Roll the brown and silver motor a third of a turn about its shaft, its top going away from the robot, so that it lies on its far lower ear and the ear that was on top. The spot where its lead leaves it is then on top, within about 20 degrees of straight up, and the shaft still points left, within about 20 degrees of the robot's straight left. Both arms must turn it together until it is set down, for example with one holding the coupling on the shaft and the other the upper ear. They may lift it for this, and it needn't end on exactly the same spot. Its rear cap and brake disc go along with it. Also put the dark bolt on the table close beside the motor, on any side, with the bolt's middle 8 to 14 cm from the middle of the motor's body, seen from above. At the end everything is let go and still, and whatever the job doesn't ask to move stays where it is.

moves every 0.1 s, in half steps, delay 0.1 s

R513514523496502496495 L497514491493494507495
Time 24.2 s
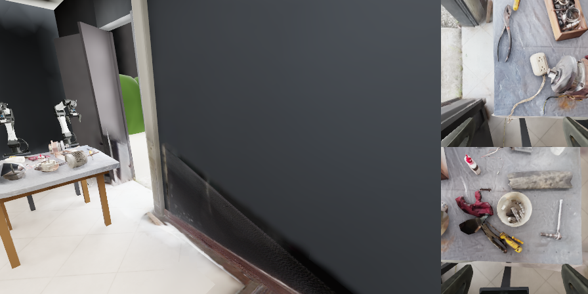C517 R003604729534588467433498426094 L097603830537587466434499425094

R527530543492504491495 L492528483488488514495
R535536561486506488494 L491538476482484519495
R535522555479514484494 L487532468477482519494
R537516545475520479494 L486526461470480517494
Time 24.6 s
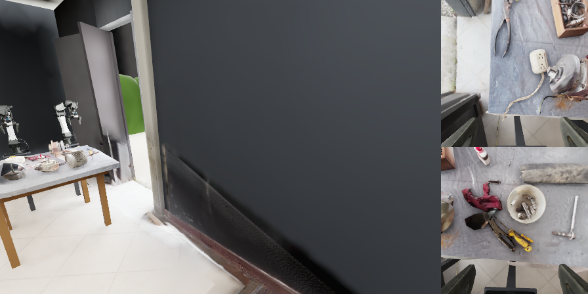C517 R007612739536588470437499423086 L097609830532589468439493421087

R537518537477524478494 L484522460468480516494
R537522534477526478494 L483518458467480515494
R539520532478528477494 L483514458467480515494
R539516530477528475494 L484514457467482515494
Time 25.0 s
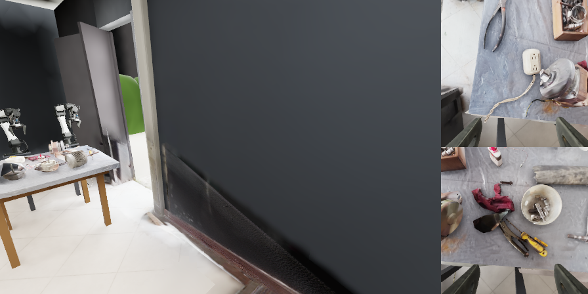C517 R014619751540584463436497423077 L095617826526589463449480416078

R539516530478530474494 L484516457466480516494
R537516531477530472494 L484516457467480517494
R537514531478530471494 L484514457467480517494
R537516531478530471494 L484512457466482516494
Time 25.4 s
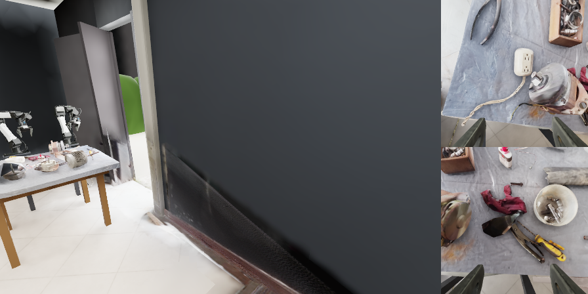C517 R020626761543579456434495425069 L093624822522588457462467414070

R540518531478532471494 L484514457466482516494
R541524532478530474494 L483512456466482516494
R541524535480528472494 L484510454466482516494
R540522537478528471494 L486510456466480516494
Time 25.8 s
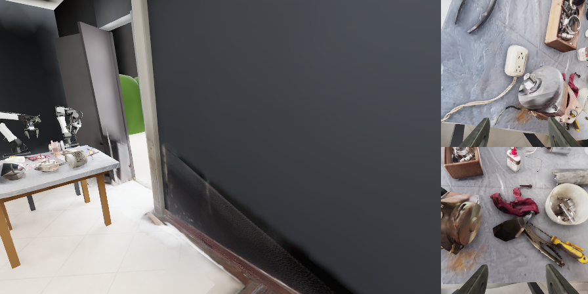C517 R026633771546572448429494430060 L091631818518585450475455414061

R538520538478526471494 L487510457466480516494
R538522538478524471494 L487510457466480516494
R538522538478522471494 L489510456466482516494
R538520541478520471494 L489508456466482516494
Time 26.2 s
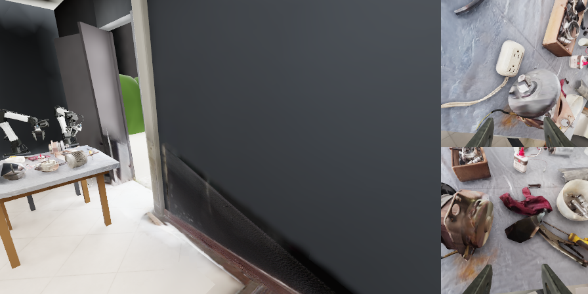C517 R033640781547565440425494435051 L089638814516581444491445417053

R541518544480520470494 L490508454466482516494
R547514547481518468494 L491508456466482516495
R549508547481516465494 L491506456466482516500
R548514543480514467494 L496506457464482514500
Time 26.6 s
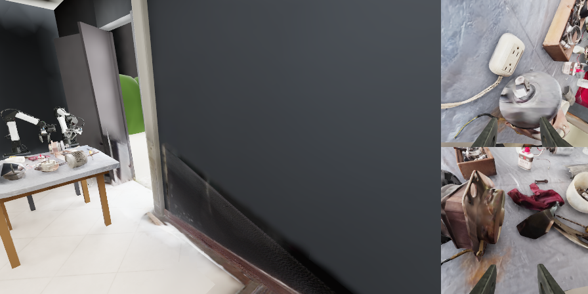C517 R038649790547557432420494440042 L088645810514577438506437423045

R546522537480514470494 L496506457464482514500
R543524531480512472494 L498504460466484513500
R532508519481508477494 L500492465470488509500
R524504508484504480494 L502490468473492506500
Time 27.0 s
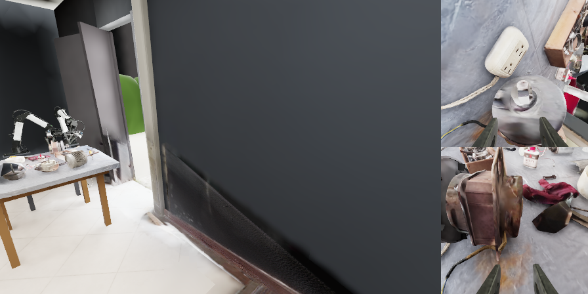C517 R045658797547549427416498445033 L087651807515572432521430431045

R518502499485502484494 L502492470476494506500
R517496498485502487500 L498492477480498505500
R513492496486500491500 L496490481486500505500
R510482496486500491500 L495488483489502502500
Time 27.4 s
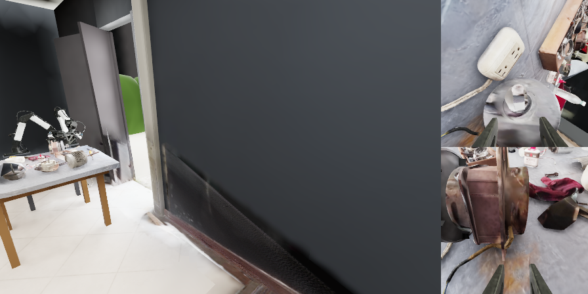C517 R046662798547546425415501447026 L088651805517567427526426438045

R510478496488498493500 L495490486491504503500
R509478495486498494500 L493492487493506501500
R507478496486498494500 L492494488493506501500
R507480496487500495500 L493494490494504500500
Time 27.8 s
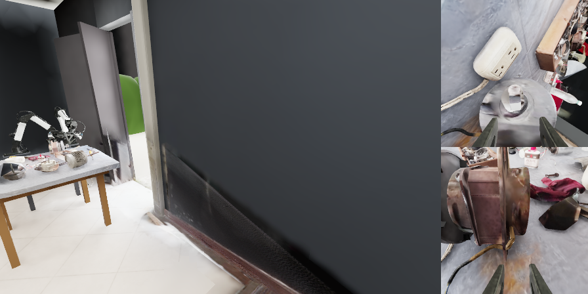C517 R047661798548544424415503447026 L088651804517565426527425440045

R503486497490500498500 L495496494
R497494494491500503500 L496500498
R492498494493500504500 L497500500
R493500496496500504500
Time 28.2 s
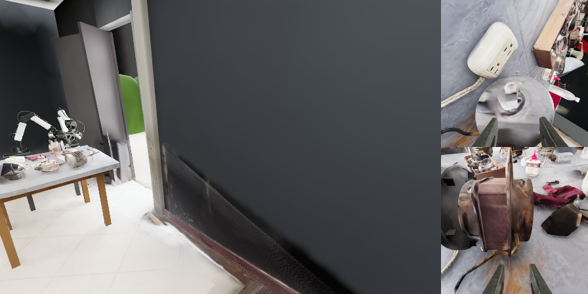C517 R049659798550540423415504447026 L087650803515564424526423441045

R494502497
R497502500
hold
hold
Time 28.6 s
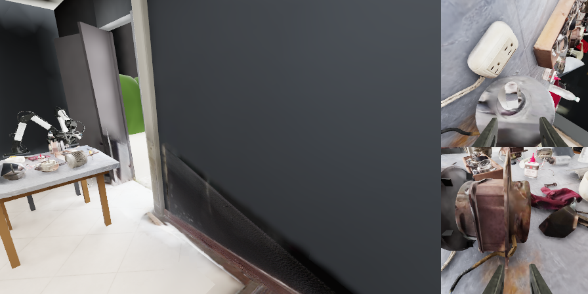C517 R048659797549539422415501447026 L087650803515564424526424441045

hold
hold
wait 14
L510522490497498506500
L516538482494494508500
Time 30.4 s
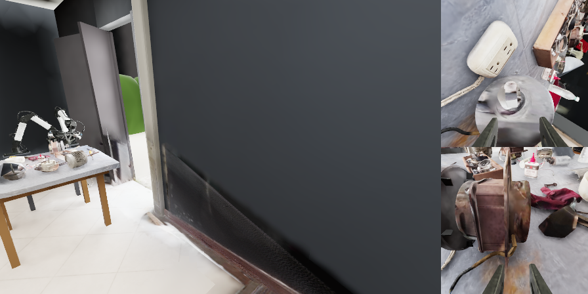C517 R048659797549539422415501447026 L087650802516563424526423441045

L521550475491494511500
L515540478493496510500
L514524474493498504500
L514514471493500501500
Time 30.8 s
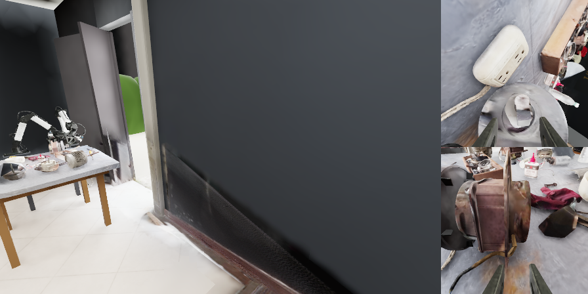C517 R048659797549539422415501447026 L089657801516563424531424443045

L511522471
L509524480
L509520483
L508520485
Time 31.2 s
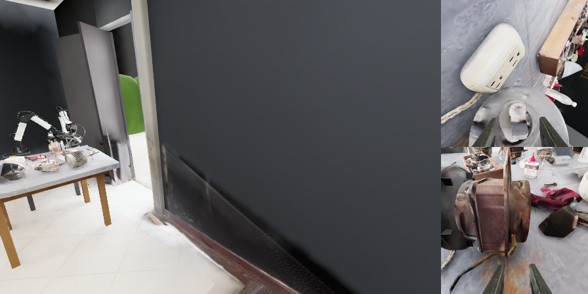C517 R048659797549539422415501447026 L090658797515561422531422445045

L508524482
L508526482
L507522488
L509516492
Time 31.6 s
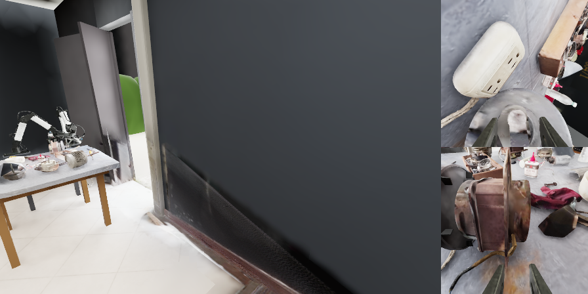C517 R048659797549539422415501447026 L090660795515560422531422446045

L510514493
L509516495501500501491
L506516495501500501491
L504514496501500501482
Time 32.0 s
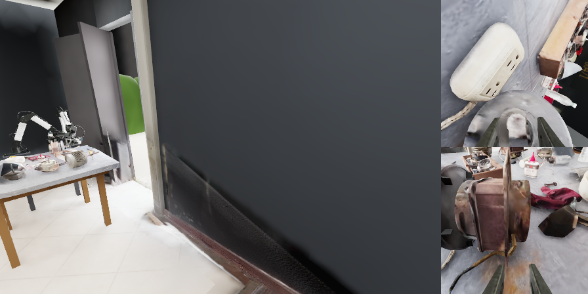C517 R048659797549539422415501447026 L090660794515560421531422446039

L504512496501500501482
L504514499503500503482
L504510496501500501485
L506508495501500501486
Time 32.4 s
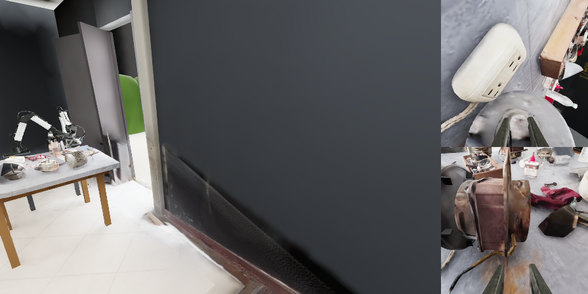C517 R048659797549539422415501447026 L090661794515560422531422446020

L506508495501500501491
L506508495501500501491
L506508495501500501491
L506508495
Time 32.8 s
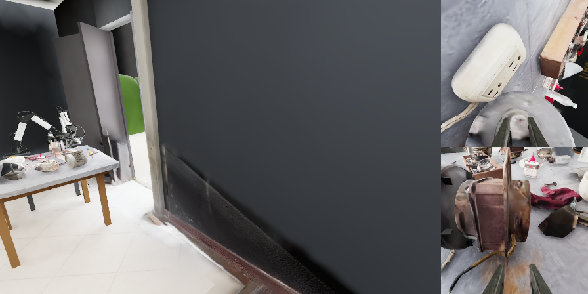C517 R048659797549539422415501447026 L090661794515560422531422446020

L506508495
L506508495
L504508496
L506508495
L504508496
L504508496
L504508496
L504508496
L504508496
L504508496
L506508495
R510528499 L504508496
R520556495499504499500 L504508496
R526568492 L504508496
R529564484 L504508496
R538550476502502493500 L504508496
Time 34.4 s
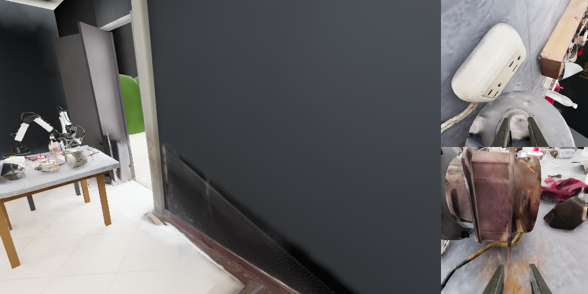C517 R050668798549539422415500447026 L090661794515560422531422446020

R536534466502502493500 L504508496
R530530458 L504508496
R517518465 L504508496
R511510476 L506508495
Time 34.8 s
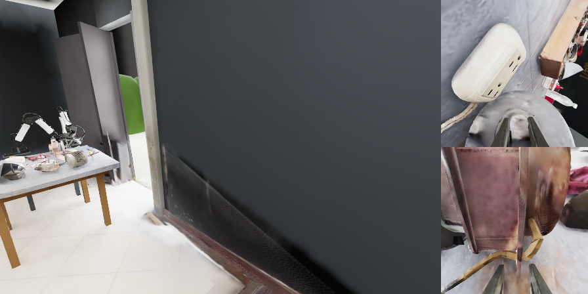C517 R054673795549540422414504448026 L090661794515560422531422446020

R505506485496500501495 L504508496
R500504486494500503495 L504508496
R496504484494500503494 L504508496
R495504483494502503494 L504508496
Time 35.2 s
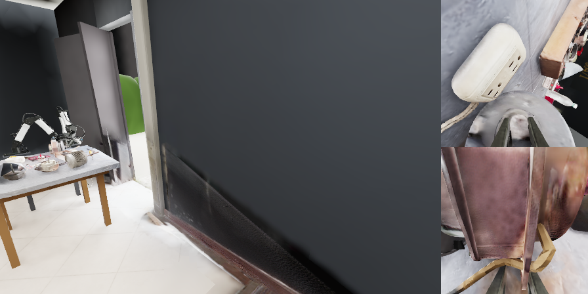C517 R057674794550540423415505447021 L090661794515560422531422446020

R494504481494502503494 L504508496
R494502481494502503494 L504508496
R495502486494502503494 L504508496
R496500490496502501495 L504508496
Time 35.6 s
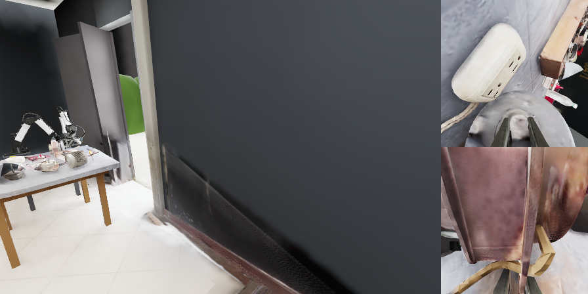C517 R056675793549540423415504448012 L090661794515560422531422446020

R497498494496500498495 L504508496
R499496496496500498495 L504508496
R499496496497500500495 L504508496
R500494497 L504508496
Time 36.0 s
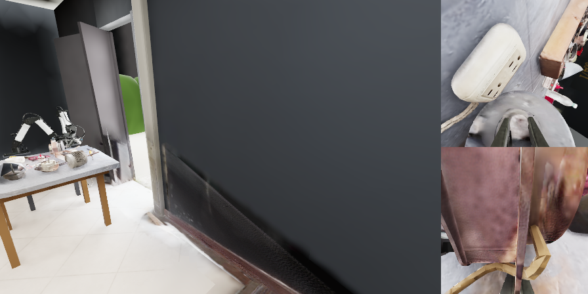C517 R056675792549539422415503448004 L090661794515560422531422446020

R499496499 L504508496
R499496499 L506508497
R499486501497500500507 L504506499507500504490
R496478504 L504504499511498509490
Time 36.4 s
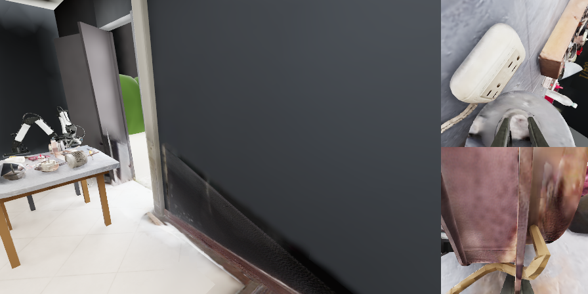C517 R056675792549539422415503448004 L090661794515560421530421446020

R491460508497498500500 L503498500519496512490
R488442511497496500500 L501492504526494516490
R483416508497490500500 L495484513532488522490
R480392511497484500500 L495476518536482524490
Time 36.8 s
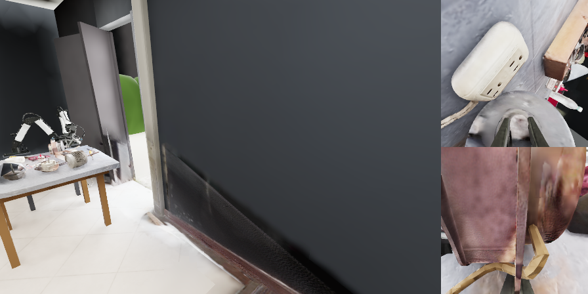C517 R055675792548540422414503448004 L090661794512567427534428440020

R481376506496480498500 L494470522536478524490
R490364504490480493500 L499464523536478521490
R500362497488480487500 L502464523533478518490
R506366495486482483500 L504468521531482515490
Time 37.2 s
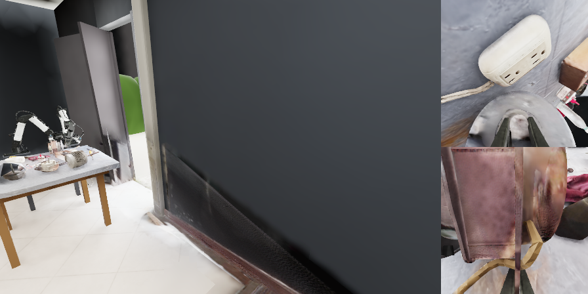C517 R051667792552547429419500441004 L087660796506581441551447432020

R510382493488486481500 L504472519524486511490
R516388493488488478500 L505474517522488506490
R517396492489490477500 L507476516520492503490
R520396495492492474500 L508478514518494502490
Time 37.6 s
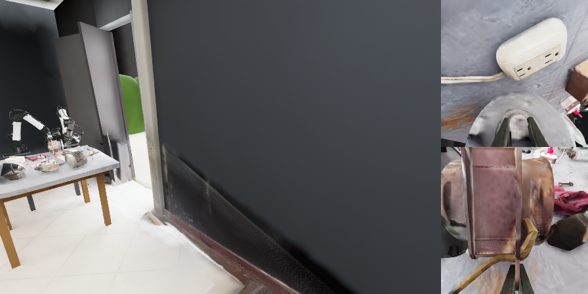C517 R049661792557548433425496434004 L085658798501587451562461432020

R523396495492494474500 L508478514517496501490
R523402498494496473500 L509478513513498496490
R523402498495498472500 L508480514514498498490
R523400495497498470500 L507480516514498498490
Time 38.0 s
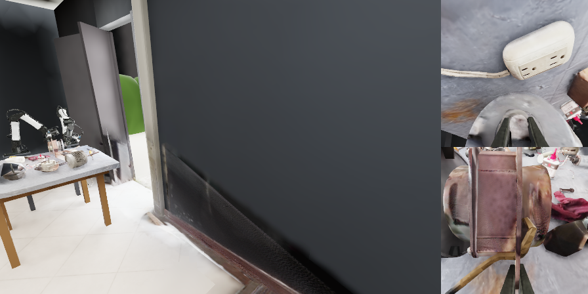C517 R049658791559548435428494431004 L085658798499590455567468433020

R524398494497496470500 L505480517516498499490
R524400494497496470500 L505480517516498499490
R524404497497500470500 L505482517514502498490
R523408501498502469500 L505482517513504493490
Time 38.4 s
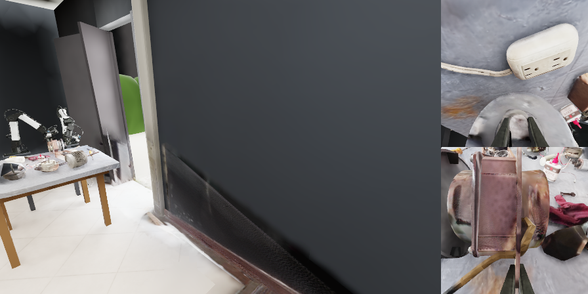C517 R050656790560548437430493428004 L085658798497591458570472434020

R523412501498502469500 L504482516512504492490
R521414502498504469500 L504482516510504493490
R521414502498504469500 L505482517509504492490
R521414502498504469500 L504484516509504492490
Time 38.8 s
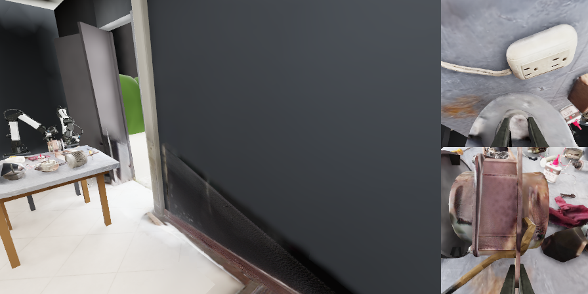C517 R050655789561548437431493428004 L086657798497591460570473434020

R520420501498504472500 L502488514506504495490
R517430498497506473500 L501492513504506496490
R514446495496506479500 L498496510503506497490
R510464496498506486500 L495498510503506497490
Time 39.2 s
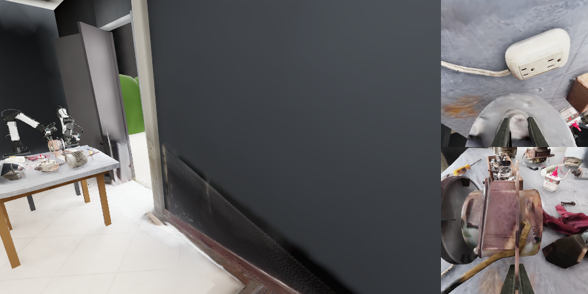C517 R052648790565543437431499428004 L087656799499592462569473433020

R506480497499504490500 L493500510
R503490500502504493500 L493502510
L491502508
L490502507
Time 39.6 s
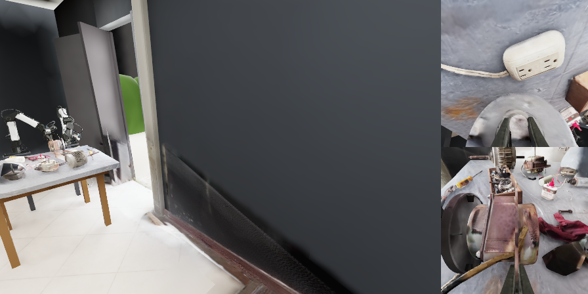C517 R053644789566538435430500429003 L087655799501593462568472432020

R499506501 L489504505
R499508501 L489504505
R499510501 L489504505
R499510501 L489504505
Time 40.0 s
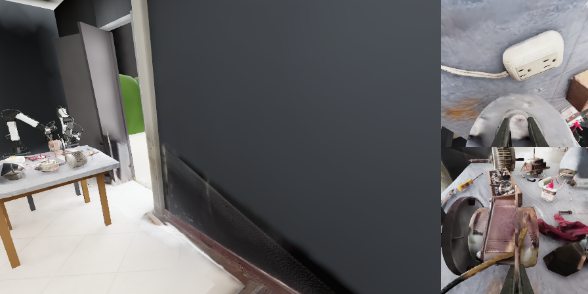C517 R053644789566537435429502429003 L087655799501593462567471431020

R499510501 L490504504500500506490
R499510501 L490504504500500506490
R499510501 L490504504
R501502499510498510490 L487502504504500510490
R502492496516496517496 L487498504509498513490
R505482490526494528497 L486494505516496520490
R506472483534492534497 L487488504520494525490
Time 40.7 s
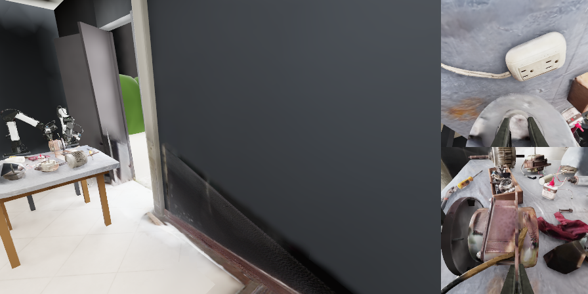C517 R053643790565543437430502429003 L087655801500594465568474431020

R505472473534490539497 L483492494520492530490
R502474468531488542497 L476494489520490533490
R498478466530486543497 L471500489520486536490
R498482466528482545497 L468504489520482536490
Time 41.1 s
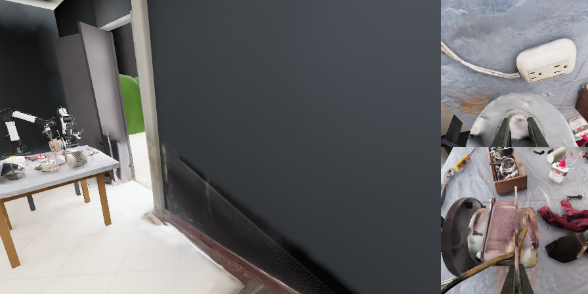C517 R055639788558565450431506428003 L087653802493597476570488430020

R498486466528480545497 L466506490521478537490
R504490466527478543497 L471508489520476536490
R514494465526476542497 L478508488520474533490
R521498464526474539497 L481508485522472532490
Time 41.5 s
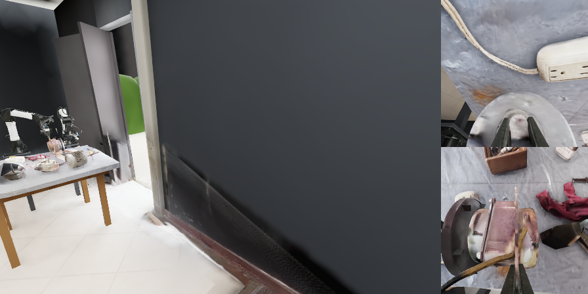C517 R054637783543584468433506426003 L081655802481597487573506432020

R522502465527472538497 L483510485522470532490
R521504467527472538497 L483510485524470532490
R521508472529474536497 L483512488524472532490
R516510479527476532497 L483512491523474530490
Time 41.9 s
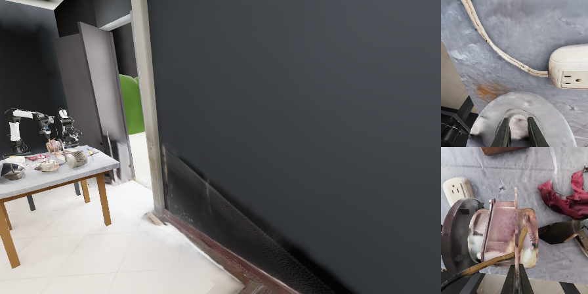C517 R058638778527595484436505423003 L080657801471596495576519438020

R512510486526476528497 L483510497522474529490
R503504497519480518497 L482504501519476523490
R501504501518482516497 L481504504519478523490
R501504504518484513497 L483504502519480523490
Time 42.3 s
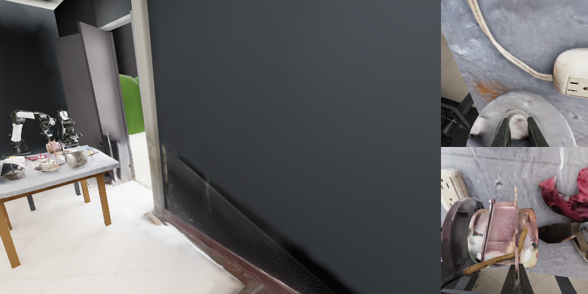C517 R061640774515599494439504421003 L079659800465594498576527441020

R504508502519484518497 L484508501519480523490
R504510502519484515497 L487510501519480523490
R503510506518484510497 L487510504518480519490
R498510510515486508497 L486510505516482517490
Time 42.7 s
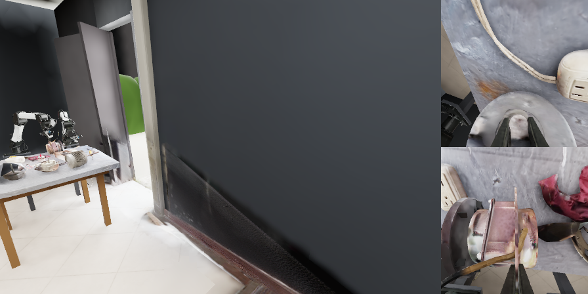C517 R062641773509600497439503421003 L079660800461592500576531443020

R497510511514486506497 L486510505518482516490
R497510511514486503497 L486510505516482517490
R498510510514486503497 L486510505516482517490
R497510511514486506497 L486510505515482516490
R497510511514488506497 L486510505517482515490
R497510511514488506497 L486510505517482515490
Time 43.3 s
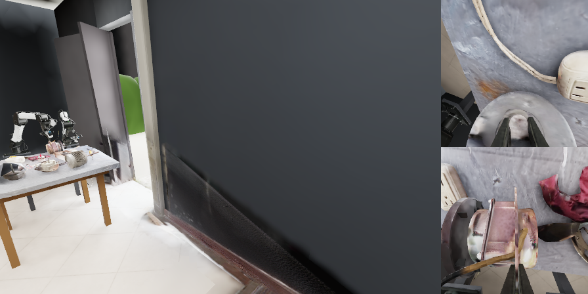C517 R062641773509600498440503420003 L079660800461592500576532443020

R497510511514488503497 L489510505515484513490
R498510513511492503497 L491510503512488510490
R498508513511496503497 L494510503508492506490
R498508513508498503497 L499510501504496502490
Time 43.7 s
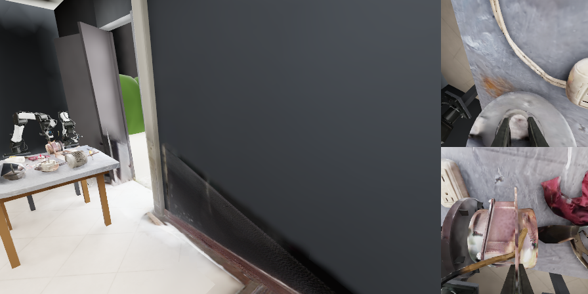C517 R062641772509600500444505417003 L077660801455589502577540450020

R497508514508500503497 L503510500
R497508514508502503497 L503510500
R497508511506502503497 L504510502
R497508511506502503497 L503510500
R497508511506502503497 L503510500
R497508511506502503497 L503510500
R497508511506502503497 L503510500
R497508511506502503497 L503508500
R495508510506502503497 L504508499
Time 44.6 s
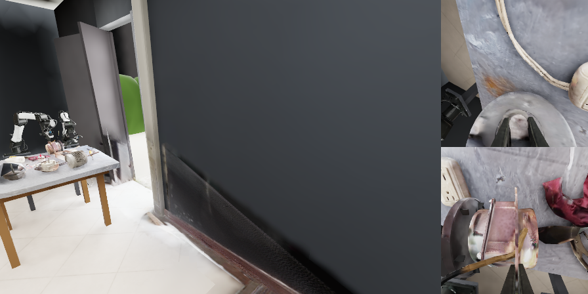C517 R062641772509600501445505417003 L077660801454589502577541451020

R497508508506502503497 L504508499
R497508508 L503508497
R497508508 L503506497
R497508508 L503506497
R497506508 L503506497
R497506508 L503506497
R497506508 L503506497
R497506508 L504506499
R497506508 L503506497
R497506508 L503506497
R497506508503502503527 L503506497501500499523
R497506508503502503527 L503506497501500499523
R497506497497498503518 L504504496499500499515
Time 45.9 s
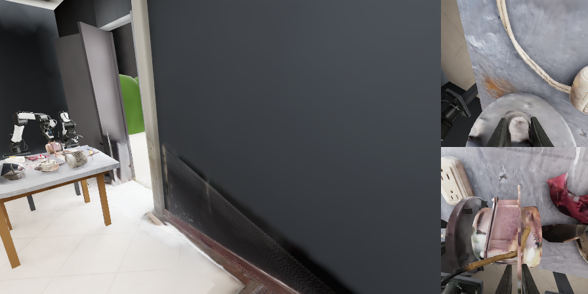C517 R062641775509599507443510419019 L077661802453588504577543453034

R494502479486494502500 L507492490493500496500
R498498474483494499500 L507486488492500494500
R499498473483494499500 L507488488492500494500
R497470476479496492500 L525464515490510490500
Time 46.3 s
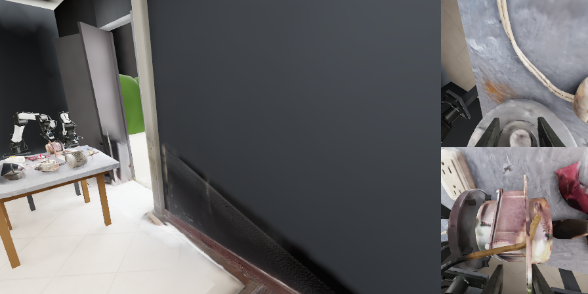C517 R062642776507599510441513420029 L077663802452588506576545453041

R494444479476496487500 L540440542489518486500
R491420467475494482500 L545420568486532480500
R489396456475492477500 L542404589485542475500
R489396439478480474500 L528406597488546476500
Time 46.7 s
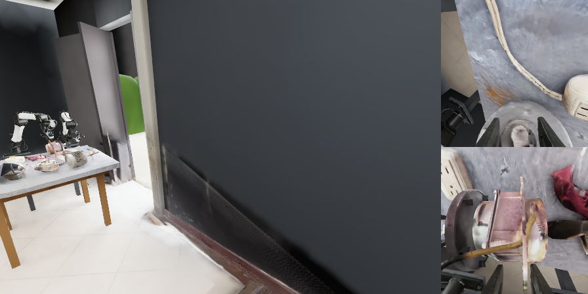C517 R061641775507600507443510418029 L081659807458591505575538446041

R491406426481470474500 L514420599491550478500
R490428428484472480500 L502444586498542486500
R491446426485466481500 L500454588500542489500
R495454433486460480500 L503454588499544487500
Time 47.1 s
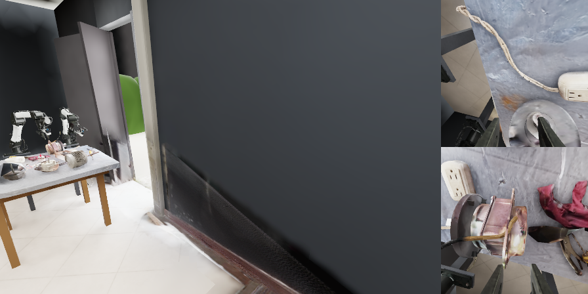C517 R060633767514599504453510412029 L085648819471596506568525430041

R498454442488462478500 L502456581499538487500
R499460435491458476500 L500464558499528490500
R501466434492452474500 L495476535502520496500
R502476426491446473500 L494488522503512500500
